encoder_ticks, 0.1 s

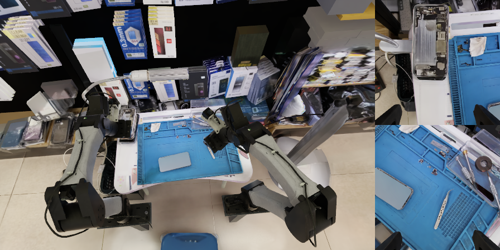R joints 21 58 50 -48 -10 -16, 237 -125 169, 43 36 -83, 63 -77 0, 81. L joints 2 74 61 -51 6 6, 306 248 161, 43 -8 -90, -11 -99 4, 82. Camera -151 -7 920, 51 -3 -86, -9 -100 -2
2285,2713,2617,1502,1938,1872,81,2069,2887,2740,1472,2120,2119,82

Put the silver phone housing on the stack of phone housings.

2285,2713,2617,1502,1938,1872,82,2074,2878,2742,1453,2125,2124,83
